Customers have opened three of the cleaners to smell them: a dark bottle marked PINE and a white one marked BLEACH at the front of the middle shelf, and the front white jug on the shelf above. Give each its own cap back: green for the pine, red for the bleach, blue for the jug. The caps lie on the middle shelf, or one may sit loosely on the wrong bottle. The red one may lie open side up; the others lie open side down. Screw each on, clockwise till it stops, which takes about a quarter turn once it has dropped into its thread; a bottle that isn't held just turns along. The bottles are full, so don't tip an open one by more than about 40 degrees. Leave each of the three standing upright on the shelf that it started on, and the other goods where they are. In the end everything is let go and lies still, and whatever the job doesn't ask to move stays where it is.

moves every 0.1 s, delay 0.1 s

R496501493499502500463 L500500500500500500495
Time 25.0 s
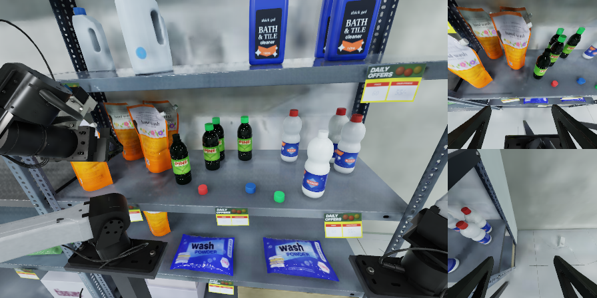C526 R664525369510553584599503487092 L427547354514556581599498484092

R492502485498504500463 L500500500500500500495
R486501473497509498483
R482495463497512495500
R481492461497513494500
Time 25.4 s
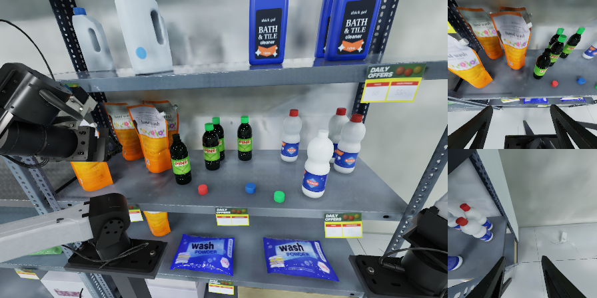C526 R661529364512557582598505482056 L427547354514556581599498484088

R481495462496514494500
R479501462496515496500
R478504461495516496500
R485500473497512497500
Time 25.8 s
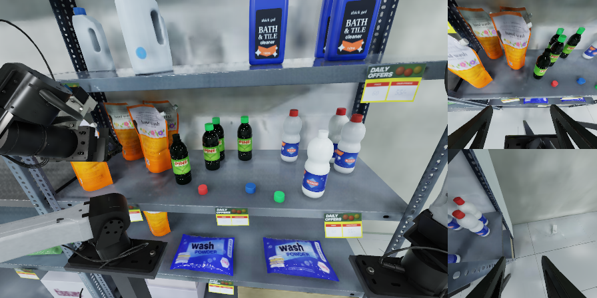C526 R655529352527559576595499468055 L427547354514556581599498484088

R483500475496512497500
R478504474496513497500
R472505468495515496500
R480500477497511496500
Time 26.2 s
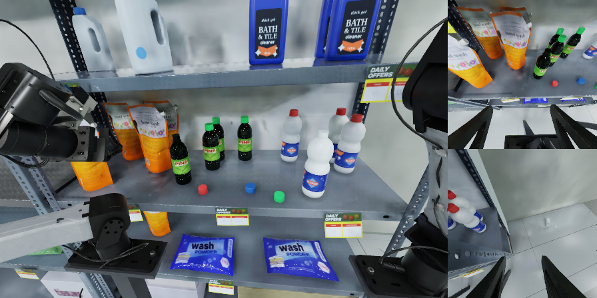C526 R646531342539561569589494454055 L427547354514556581599498484088

R479501482497510496500
R473504483496511496500
R465507480495513496500
R476500485497510495500
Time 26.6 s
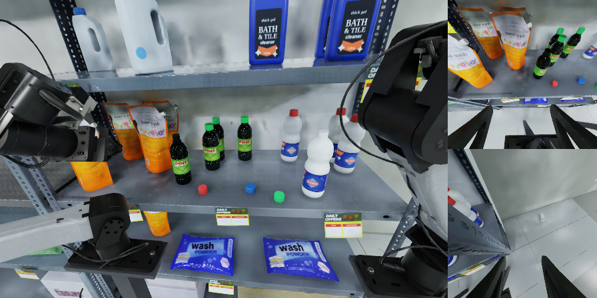C526 R639532338547562563584489447055 L427547354514556581599498484088

R476502487497509496500
R472507489497508498500
R463508488496508496500 L501500501
R476502491497506495500 L501501501
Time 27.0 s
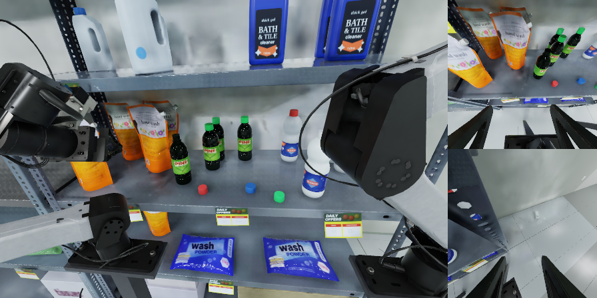C526 R626534334556561556579483441055 L427547354514556581599498484088

R476505493498504496500 L503502503500499500500
R471510494498503497500 L505504505501498500500
R462510494498501495500 L506505507501497500500
R474504497498500493500 L504504505
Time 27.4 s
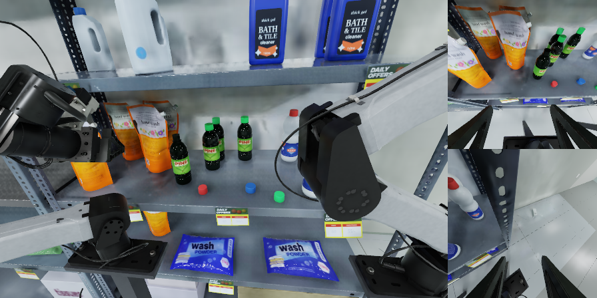C526 R618537332559561553576480438055 L429548355514556581599498484088

R475508495499496496500 L506505508502496501500
R472514491500495499500 L509507512503495501500
R469515486501497499500 L509510514503495503500
R474516482502498501500 L511513518504494504500
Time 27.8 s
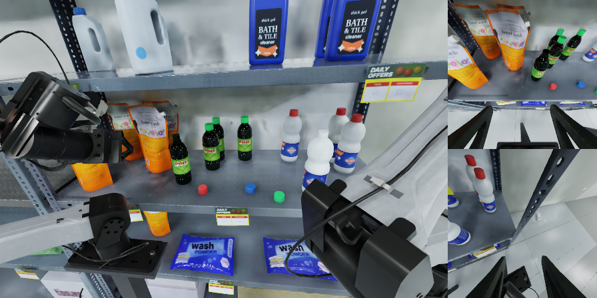C526 R605540333553560560584476451055 L432550357513555582599497486088

R474517485503490502500 L515515522505492504500
R479517487503485504500 L518518525505490504500
R485516488503485505500 L517519525505490505500
R491515490502486507500 L515521524504490506500
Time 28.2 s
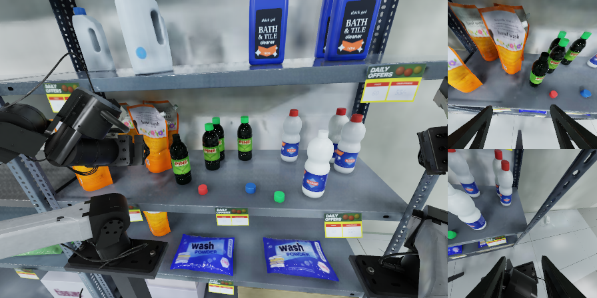C526 R593547328534561572594480472055 L441556365508550586600496493088

R495515492501487508500 L513522523504490507500
R497515497500488508500 L513523523504490507500
R497515500499488509500 L512524523504490507500
R495516506497488508500 L510524521504490506500
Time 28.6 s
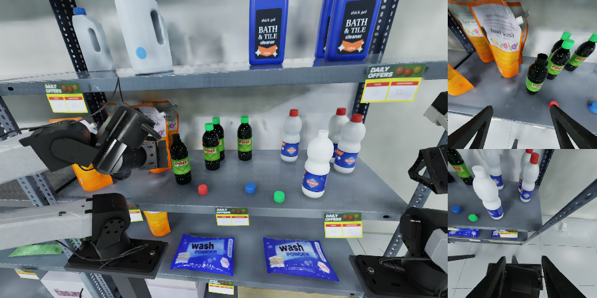C526 R588553327509565575599489497055 L448563373500546589600498501088

R493517511496487508500 L508524520504490506500
R488519518494489507500 L506522517504490506500
R484521523492490506500 L503520515504490506500
R487518520492495503500 L500515511504491505500
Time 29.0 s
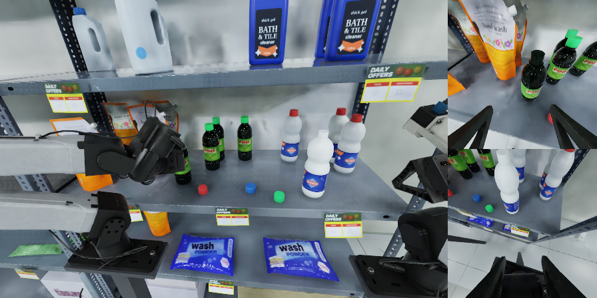C526 R582560331488570570598497519055 L454570380493542591600500508088

R484519519492496502500 L499513508504492504500
R482519521493497501500 L499511508504493504500
R476524521491494500500 L501513508504493504500
R485517515493499499500 L499510505503495504500
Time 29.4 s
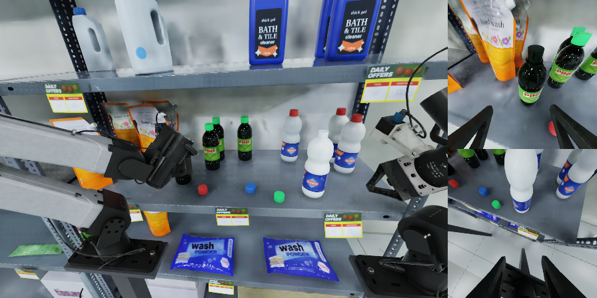C526 R574568337479577560595501532055 L456574383487538592599500514088

R487515515494503498500 L498510504503495504500
R481516519495501499500 L499509505504494503500
R476522521492500498500 L501512505505494504500
R486517514494501497500 L498510503503495504500
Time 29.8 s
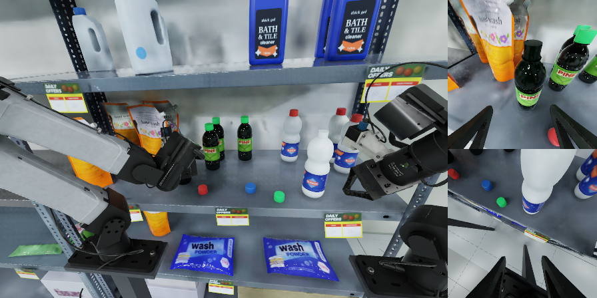C526 R568573342479582554594502533055 L457577385484535592599501517088

R483514513495501497500 L498509501504495504500
R477513518496501498500 L501508502505495502500
R472517522494501497500 L502511502506495503500
R483513515495502497500 L499509500504496503500
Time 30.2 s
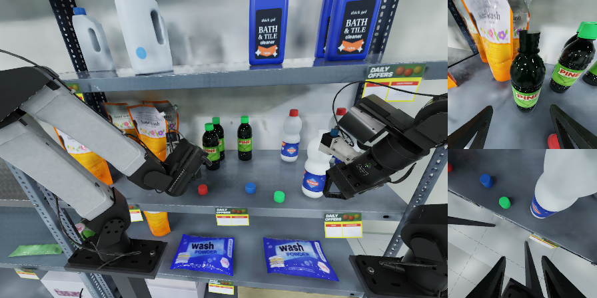C526 R560579347481587546594502535055 L459580387480532593598502521088

R482509516497502498500 L498508499505495503500
R475505522499502499500 L500508500506495503500
R468506527498501499500 L501512500506494504500
R475499522 L498507499505495504500
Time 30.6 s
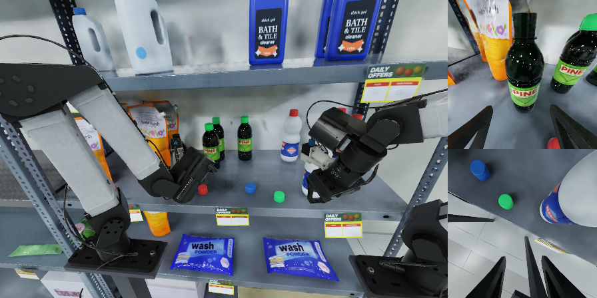C526 R554588351486592537594500535055 L460584387476528593597502524088

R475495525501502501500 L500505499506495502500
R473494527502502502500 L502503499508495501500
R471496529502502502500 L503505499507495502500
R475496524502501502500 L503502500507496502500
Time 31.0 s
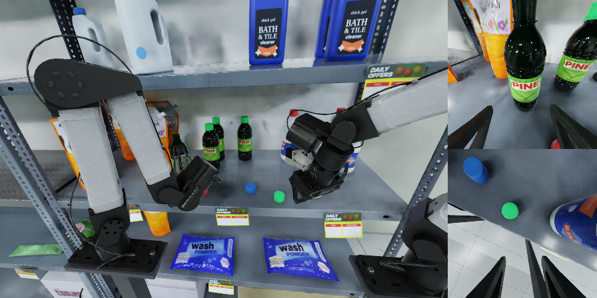C526 R547592357490594532594498534055 L460589387472523593596505528088

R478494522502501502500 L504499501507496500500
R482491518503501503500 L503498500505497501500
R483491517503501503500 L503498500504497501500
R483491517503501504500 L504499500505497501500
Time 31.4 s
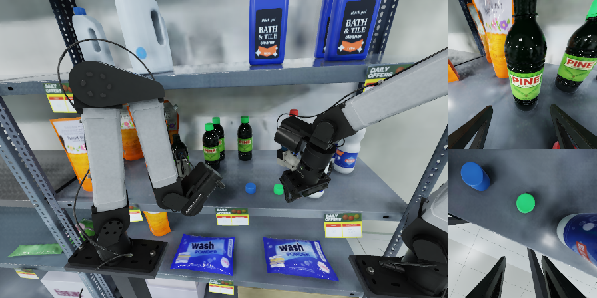C526 R544594360492595530594497534055 L460589387470519593595504530088

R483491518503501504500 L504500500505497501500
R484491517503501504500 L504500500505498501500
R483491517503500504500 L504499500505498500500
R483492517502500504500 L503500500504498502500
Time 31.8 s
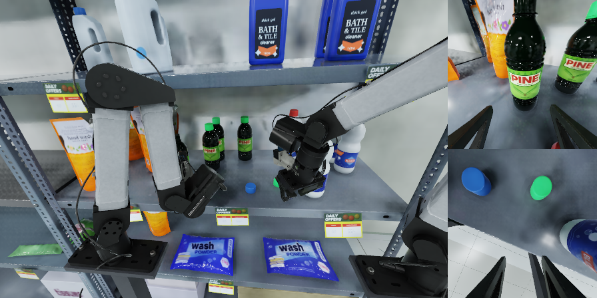C526 R542595362493595529594497534055 L461590387468517593595502532088

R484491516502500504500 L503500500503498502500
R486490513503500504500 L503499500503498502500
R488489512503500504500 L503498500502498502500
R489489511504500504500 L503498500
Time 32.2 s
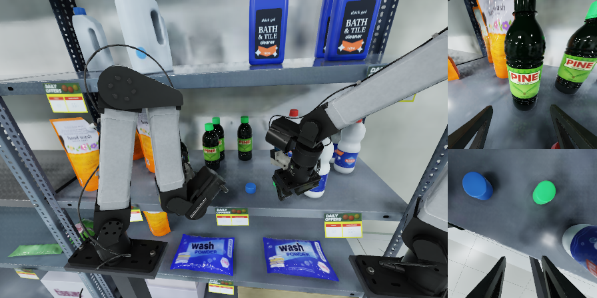C526 R540596363493596529594496534055 L461591387467515593594504533088

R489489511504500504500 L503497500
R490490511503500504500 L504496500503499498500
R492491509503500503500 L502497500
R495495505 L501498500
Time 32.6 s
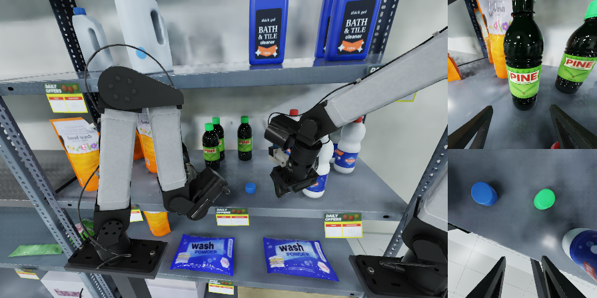C526 R538593365491595531594498534055 L462591387466514593594503534088

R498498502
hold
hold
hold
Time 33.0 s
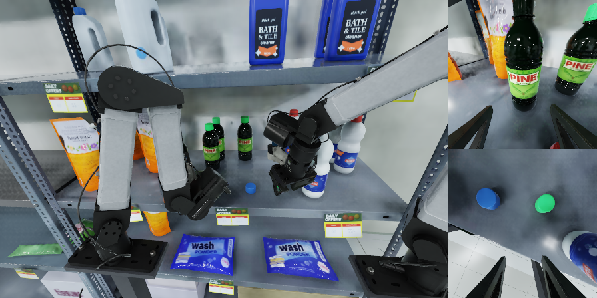C526 R538593366490594532594499534055 L462590387466513593594503534088

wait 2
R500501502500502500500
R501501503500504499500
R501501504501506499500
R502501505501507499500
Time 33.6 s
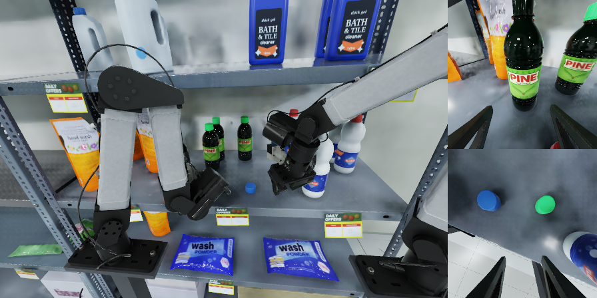C526 R537593367490594532595499532055 L462590387466513593594503534088

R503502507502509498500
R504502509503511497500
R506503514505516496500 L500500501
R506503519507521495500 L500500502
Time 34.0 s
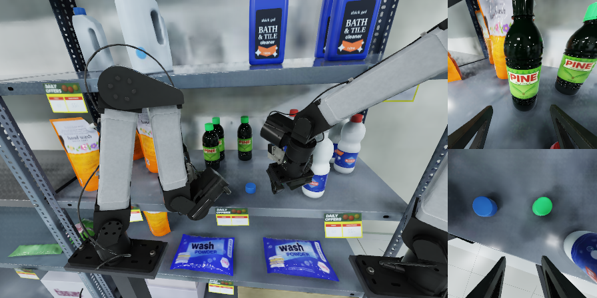C526 R537594369494594533597499522055 L462590387466513593594503534088

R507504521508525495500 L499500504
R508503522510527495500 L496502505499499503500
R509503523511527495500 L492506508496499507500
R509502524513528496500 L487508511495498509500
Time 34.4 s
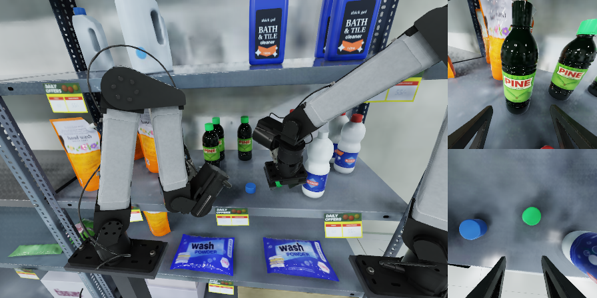C526 R538596376506592539600494499055 L464588389467511594594493534088

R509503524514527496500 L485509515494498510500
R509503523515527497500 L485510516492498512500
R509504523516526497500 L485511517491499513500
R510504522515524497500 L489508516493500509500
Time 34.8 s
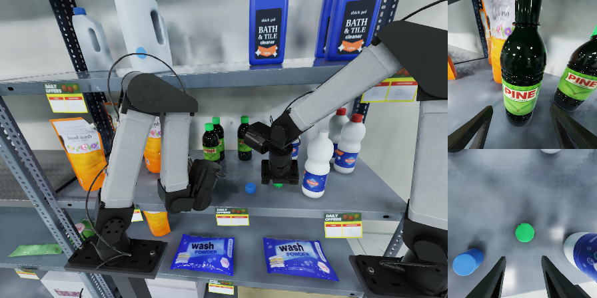C526 R539598383516588545597494476055 L461588393462511592592494539088

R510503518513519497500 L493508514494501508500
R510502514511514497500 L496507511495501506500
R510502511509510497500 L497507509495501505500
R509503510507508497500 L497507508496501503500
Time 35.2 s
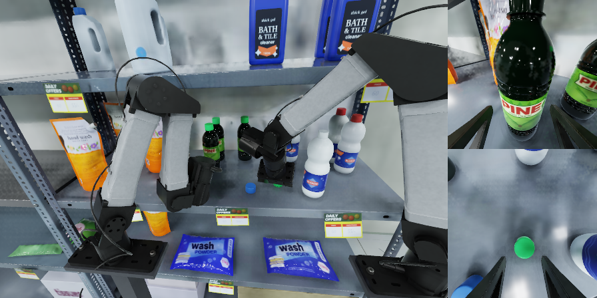C526 R541599388525583551591498459055 L459589397460512591591500540088

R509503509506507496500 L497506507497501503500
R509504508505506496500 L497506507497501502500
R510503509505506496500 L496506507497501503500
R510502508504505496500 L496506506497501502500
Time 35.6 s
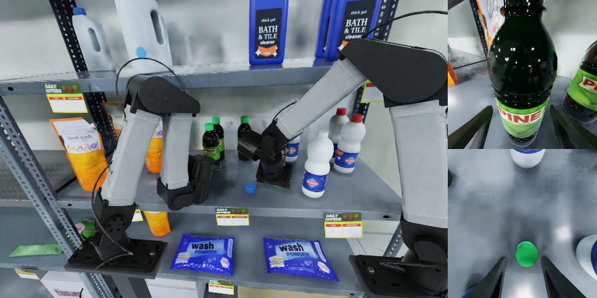C526 R541601390527581552589499455055 L458589399459512591591500541088

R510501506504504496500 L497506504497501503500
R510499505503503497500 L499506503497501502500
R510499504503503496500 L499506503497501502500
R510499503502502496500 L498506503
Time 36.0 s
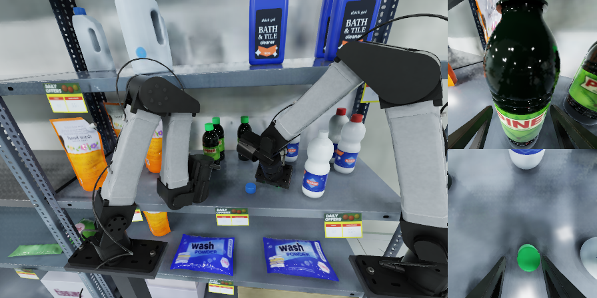C526 R541602391528580553588500453055 L458589399459513590591502541088

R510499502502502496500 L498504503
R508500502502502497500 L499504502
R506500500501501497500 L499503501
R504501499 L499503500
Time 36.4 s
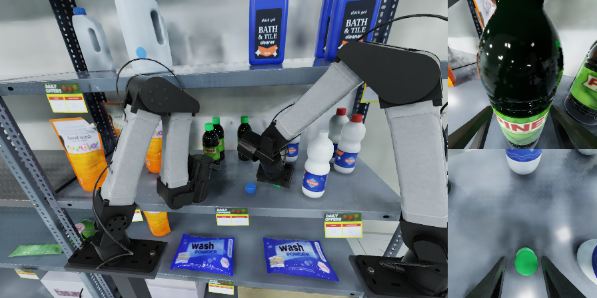C526 R542601392530579554588499452055 L457590400460514590591502540088

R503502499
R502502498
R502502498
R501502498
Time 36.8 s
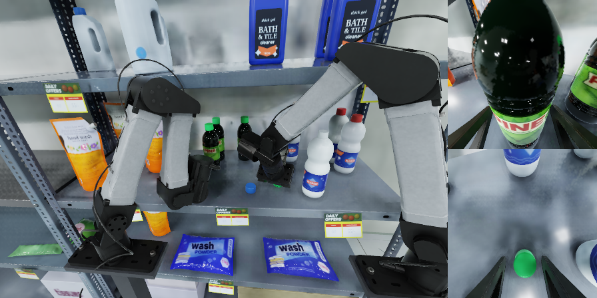C526 R543601392531578554588498452055 L457590400460514591592503540088

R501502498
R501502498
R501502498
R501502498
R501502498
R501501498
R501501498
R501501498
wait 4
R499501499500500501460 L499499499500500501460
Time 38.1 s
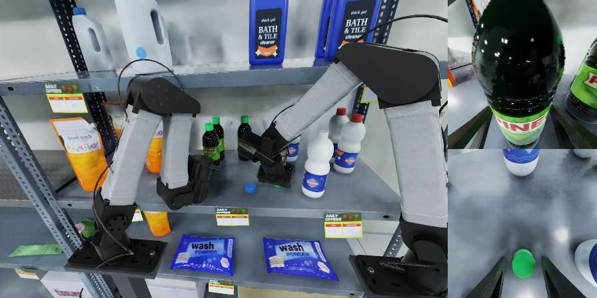C526 R543601392532578554588498452055 L457590400460514591592503540088

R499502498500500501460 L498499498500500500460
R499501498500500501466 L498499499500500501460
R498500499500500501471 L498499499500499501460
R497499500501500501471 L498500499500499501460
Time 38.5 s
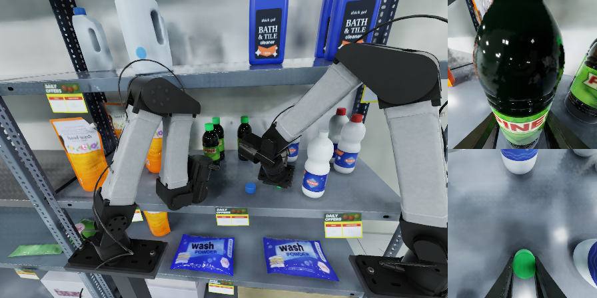C526 R544602391532578553587497452030 L457590400461514591592502539060

R497499500501500501471 L498499499500499501460
R497489500 L498492499
R497479500 L498484499
R491476494504496501490 L501477495500501500490
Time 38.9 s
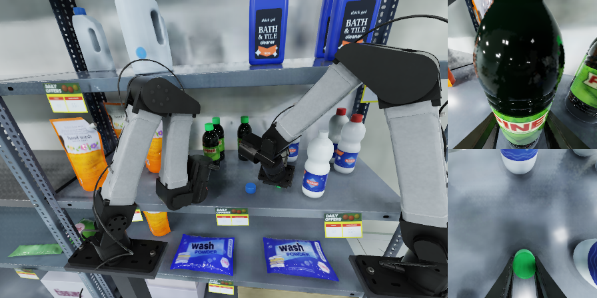C526 R544602391533578553587496452030 L457590399460515591592505539060

R483473491509491502490 L506470493502503497490
R477472482513485503490 L517467485505508493490
R479475474513481500490 L526469476505513491490
R486480481510485498490 L523477480505511491490
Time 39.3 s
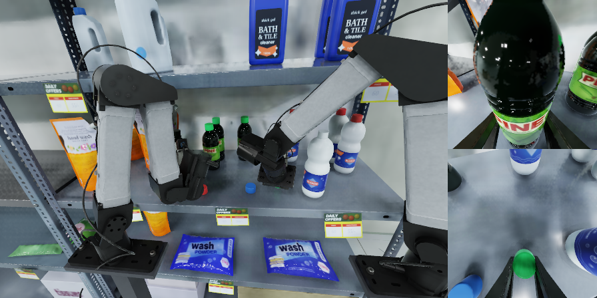C526 R539597383525575561593499463030 L459584394467518593594513531060

R487476483507483499490 L524479480505511489490
R484471482506480500490 L528481477504512490490
R486473486505483501490 L524482481504510489490
R482473485504481502490 L526481480505510487490
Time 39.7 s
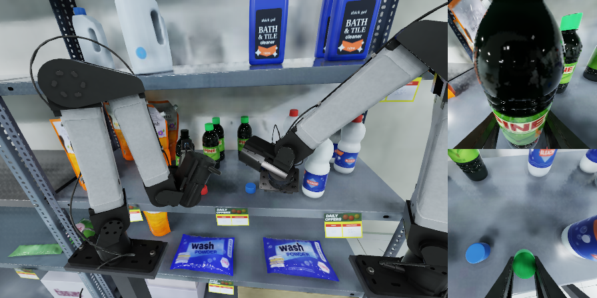C526 R535591376514572568598500480030 L467582387483520596598512515060

R482475481502479501490 L527483476504511488490
R483478483501482501490 L524484479504509489490
R480477481501480502490 L523484477504509488490
R481480477501478502490 L523486473504510489490
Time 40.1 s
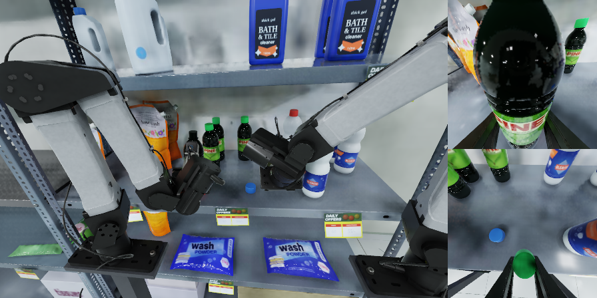C526 R531585370502570571600501496030 L474582380498523597599512500060

R483482479500480502490 L521485476504508488490
R481480479501479503490 L519484474505508487490
R480480476501477503490 L519484470505509487490
R482482479501480502490 L516483474505507487490
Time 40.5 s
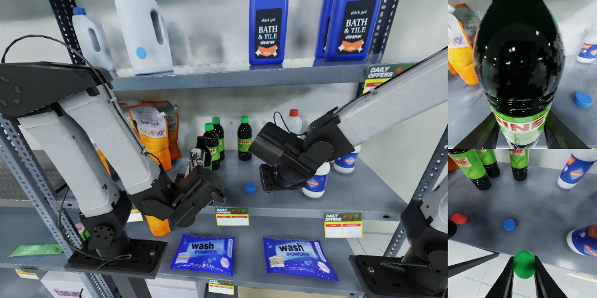C526 R527581363487570570599502516030 L482584370515525596598512481060

R480480478501479503490 L514483473506507486490
R479480475501477503490 L516482469506508485490
R483482478501480503490 L512482475506506487490
R483482478501479502490 L513486475505506485490
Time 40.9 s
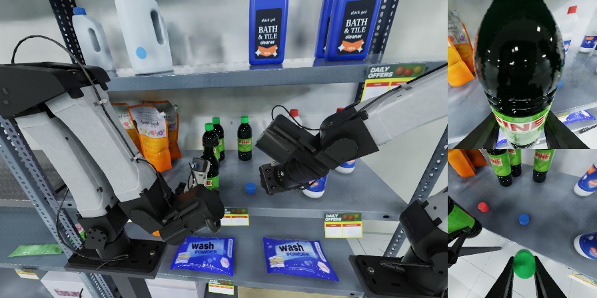C526 R522576357474569567594503533030 L486585361528525592594511468060

R482482475501477502490 L515489471506508486490
R484484477501479502490 L513491473506507488490
R483484476501478502490 L512499477506504490490
R483485475501477502490 L513505479506503491490
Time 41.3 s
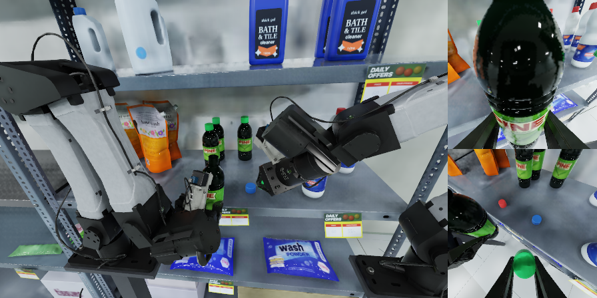C526 R518572350461568562587505549030 L489589353541525588589511456060

R483485476501479502490 L516505480505502489490
R483485477501480502490 L516504485505501490490
R483487479501481502490 L515503489506499491490
R483486481501482503490 L514503491507499493490
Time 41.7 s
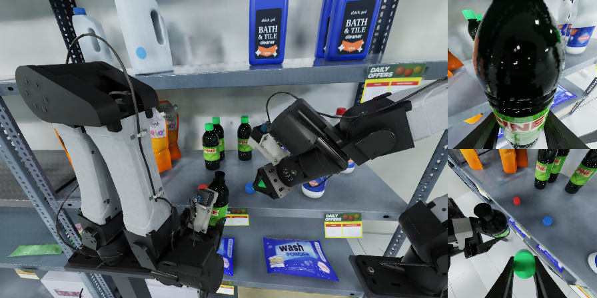C526 R514569343450568554576504565030 L491598348543526586586518452060

R484484483501484504490 L514500492507499493490
R485484485501486504490 L513496492507500492490
R484483487501487505490 L513493492508501492490
R483483489501488505490 L513491493508501493490
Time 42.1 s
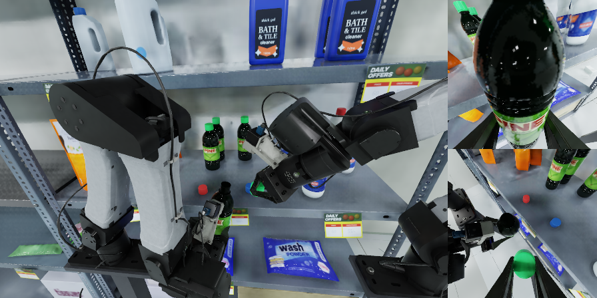C526 R512569340445569548568503573030 L493604347542527587585521453060

R482482489501488506490 L513489494509501494490
R482482490502489506490 L514488493509501493490
R482482490502489506490 L513489493509501494490
R482483490501489505490 L513488493509501495490
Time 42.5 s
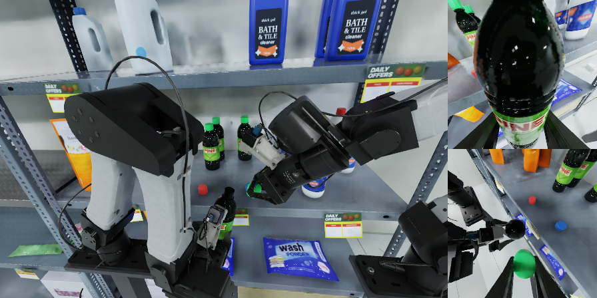C526 R510568338441567545563503578030 L494607346541527587585525453060

R485484491501491504490 L511486494509501493490
R486484493501493504490 L511483495508502491490
R487482494501494505490 L510482495507502490490
R487482495501495506490 L507481497509501493490
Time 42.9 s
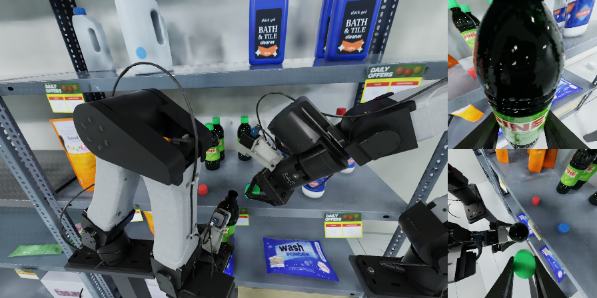C526 R509569337440568543560502580030 L496608345542527587585523452060

R487482495500495506490 L504481498509501494490
R488482496500496506490 L506481497508501492490
R489484496500496505490 L507482497507501492490
R493488498501497504490 L505484498507500493490
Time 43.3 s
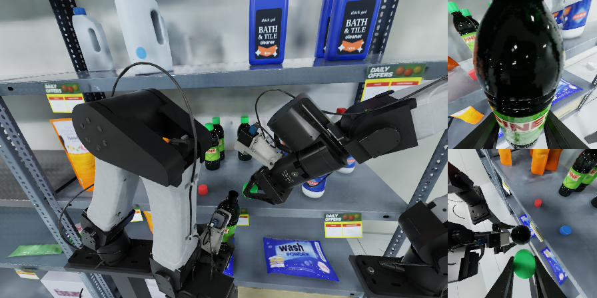C526 R508567336438566541558504581030 L496607345542525587584526452060

R497494499 L505487499505500494490
R499497499 L504490499503500494490
R500497500 L501494500502500498490
R500497500 L499497501
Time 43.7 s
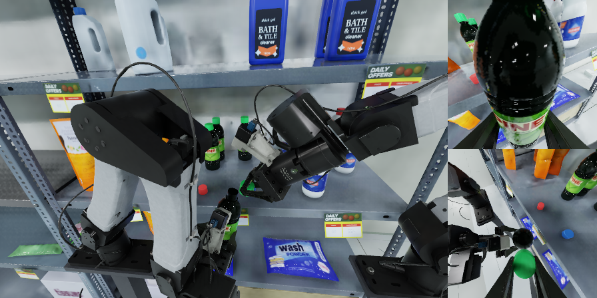C526 R506565335435565540556504583030 L497603344543518588585523453060

R500498501
hold
hold
hold
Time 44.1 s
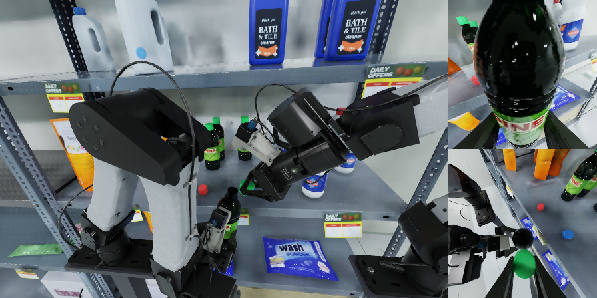C526 R506564335435564540556505583030 L497603344544517588586523453060

hold
hold
hold
hold
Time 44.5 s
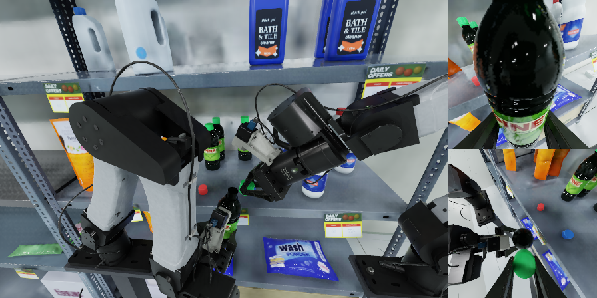C526 R506564335435564540556505583030 L497603344543517588585524453060

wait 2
R495497504
R489495509
R483497512
R483504514
